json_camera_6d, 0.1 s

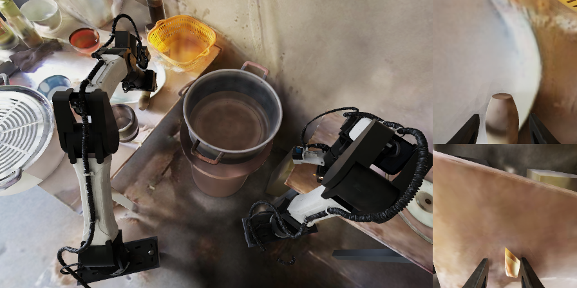R 334 101 755, -3 56 83, 34 -77 53, 34. L -250 -210 861, 9 5 99, 99 8 -10, 55. Camera 727, 5 -42 -91
{"right": {"position": [0.334, 0.101, 0.755], "rotation": [-0.940, -0.298, 0.168, 0.341, -0.773, 0.534], "gripper": 0.034}, "left": {"position": [-0.250, -0.210, 0.861], "rotation": [0.089, -0.995, 0.041, 0.992, 0.084, -0.098], "gripper": 0.055}}

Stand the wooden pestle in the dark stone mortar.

{"right": {"position": [0.340, 0.098, 0.762], "rotation": [-0.939, -0.295, 0.176, 0.343, -0.785, 0.516], "gripper": 0.034}, "left": {"position": [-0.255, -0.214, 0.865], "rotation": [0.072, -0.997, 0.018, 0.995, 0.071, -0.073], "gripper": 0.054}}
